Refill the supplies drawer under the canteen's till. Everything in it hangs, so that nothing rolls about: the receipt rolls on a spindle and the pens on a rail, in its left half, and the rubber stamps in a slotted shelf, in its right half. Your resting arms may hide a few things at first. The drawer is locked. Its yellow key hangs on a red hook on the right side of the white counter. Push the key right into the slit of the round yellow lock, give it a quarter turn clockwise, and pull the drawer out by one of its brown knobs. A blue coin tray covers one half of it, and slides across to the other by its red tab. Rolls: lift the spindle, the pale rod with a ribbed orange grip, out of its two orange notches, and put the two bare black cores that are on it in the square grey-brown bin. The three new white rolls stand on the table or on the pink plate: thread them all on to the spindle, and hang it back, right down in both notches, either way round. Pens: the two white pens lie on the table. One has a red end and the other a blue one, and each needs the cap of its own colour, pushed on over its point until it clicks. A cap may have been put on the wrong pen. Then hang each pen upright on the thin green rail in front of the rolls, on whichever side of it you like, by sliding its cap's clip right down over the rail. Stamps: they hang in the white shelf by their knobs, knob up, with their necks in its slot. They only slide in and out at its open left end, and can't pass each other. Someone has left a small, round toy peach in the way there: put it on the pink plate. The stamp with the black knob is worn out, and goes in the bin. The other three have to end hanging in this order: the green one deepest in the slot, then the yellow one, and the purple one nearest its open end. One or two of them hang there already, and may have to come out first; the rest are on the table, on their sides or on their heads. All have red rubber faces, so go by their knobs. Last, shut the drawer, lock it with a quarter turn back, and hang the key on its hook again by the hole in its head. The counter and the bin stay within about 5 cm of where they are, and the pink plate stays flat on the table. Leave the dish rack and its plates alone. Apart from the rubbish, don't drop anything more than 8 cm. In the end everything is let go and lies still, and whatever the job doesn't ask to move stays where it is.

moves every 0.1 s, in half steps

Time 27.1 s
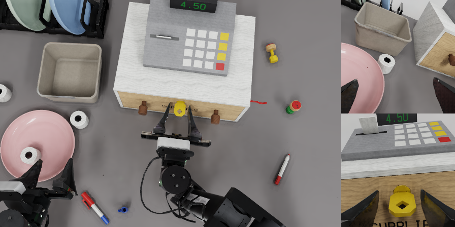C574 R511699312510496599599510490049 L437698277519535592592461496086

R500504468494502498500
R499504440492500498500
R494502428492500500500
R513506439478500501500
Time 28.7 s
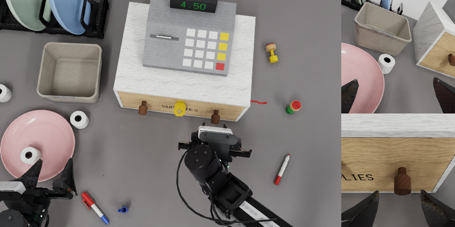C574 R533706302510556582599501488049 L437698277519535592592461496086

R501508524
R499506518
R501506516
R501504518500498500500
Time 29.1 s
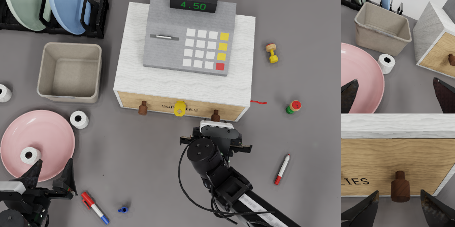C574 R534708305510557582599501488049 L437698277519535592592461496086

R501504518
R499502516
R499500512500500500460
R498498508500500500460
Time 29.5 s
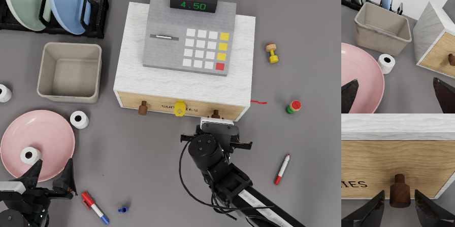C574 R534709307509558581599501488029 L437698277519535592592461496086

R498498506502500500465
R500500504500500500479
R500500504500500500479
R500500504500500500479
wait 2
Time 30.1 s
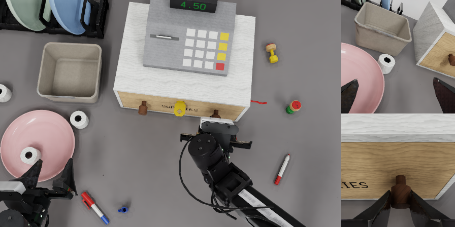C574 R534709307509558581599501488022 L437698277519535592592461496086

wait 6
R496498502
hold
hold
hold
hold
R493500472
R491500442
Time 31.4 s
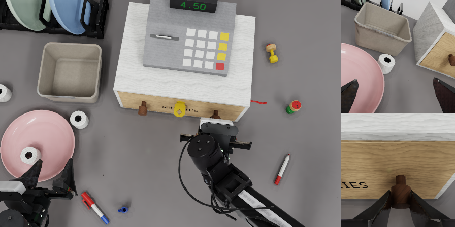C574 R534709305509557581599501488022 L437698277519535592592461496086

R492502420
R492502416
R492502416
R492502418
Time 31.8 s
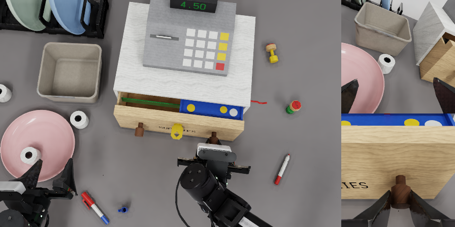C574 R532709290509557582599501488022 L437698277519535592592461496086

R492500418
R492502418
R494502424
R495500446
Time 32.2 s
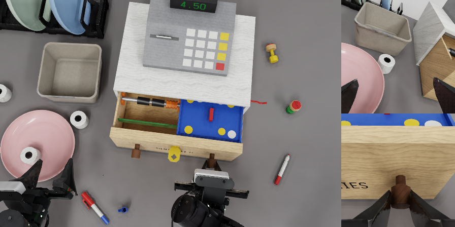C574 R531709277510557582599500488022 L437698277519535592592461496086

R498500456
R498500460
R498500460
R498500466
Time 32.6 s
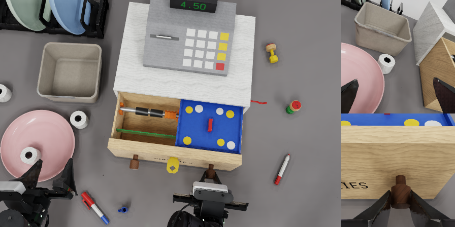C574 R530709271510557582599500488022 L437698277519535592592461496086

R499500472
R501500476
R501500484
R501500484
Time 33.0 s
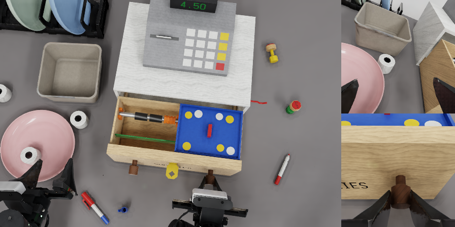C574 R529709268510557582599500488022 L437698277519535592592461496086

R501500480
R501500478
R501500482
R501500488
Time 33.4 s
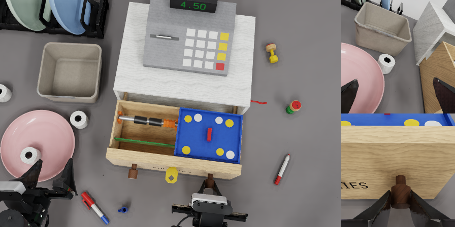C574 R529709265510557582599500488022 L437698277519535592592461496086

R502500492
R502500494498500500529
R502500494498498500529
R504500496500500500523
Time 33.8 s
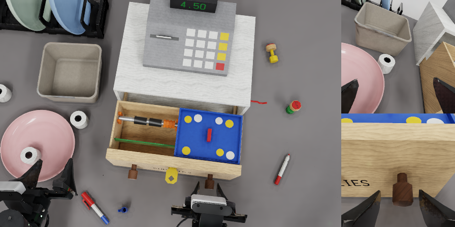C574 R529709265509558581599501489047 L437698277519535592592461496086

R506498500500500500505
R506498500
R504498500
hold
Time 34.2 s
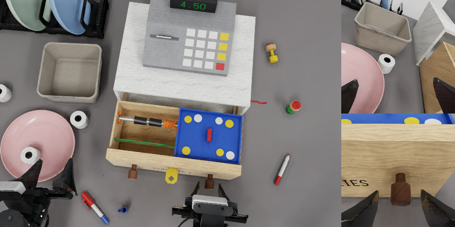C574 R529709264509558581599501489050 L437698277519535592592461496086

hold
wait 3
L515512481488490503500
L530524460474480503500
L527532451466468506486
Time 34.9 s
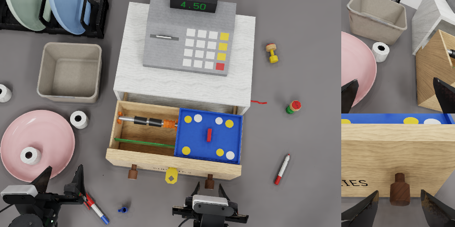C574 R529709264509558581599501489050 L444700272516545588593463502083

L515536451466460506486
R500470502 L510530457474462505477
R500440504 L508522464480466503483
R500422504 L508518468482470501491
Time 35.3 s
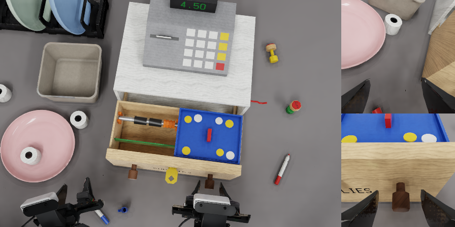C574 R529702265508557582599502488050 L449706264499561579592470525058

R504452502 L501510480490478501500
R504454502 L501512478490480503484
R502440506 L509514474486480505485
R500422508 L512518467482478505491
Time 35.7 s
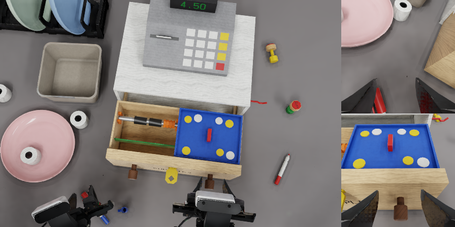C574 R529690266508557582599502488050 L452709259490569572589474537043

R502452504 L503512478488484505500
R504484530 L503514476486484505487
R505500560 L510516467480482507488
R500498572 L514520463478480507493
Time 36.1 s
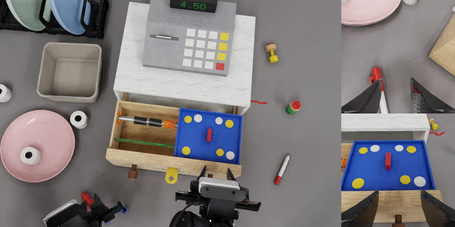C574 R531686273510557581599501487050 L457711254483576563585480548031

R492500540 L512520461478478507500
R489502515 L512520461478478509500
R490502503 L510518463478480509500
R494502500 L499510476486488509500
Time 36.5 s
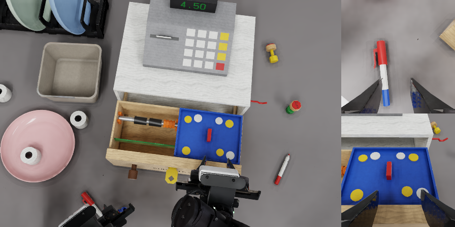C574 R531686277510557581599501488050 L462715248475583549579488560030

R494502500 L495508480490490509500
R494502500 L495506482490490509500
R494502500 L497508482490490509500
L493506484492492508500
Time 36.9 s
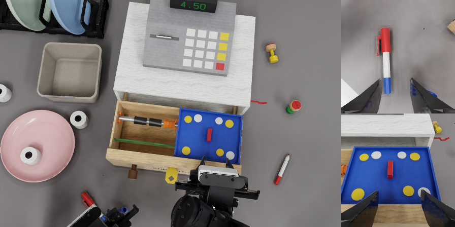C574 R530686277509558581599501488050 L464717245472586543576493565030

L493504486493494510500
L493502486493494510500
L491504486492494508500
L489504489492494508500
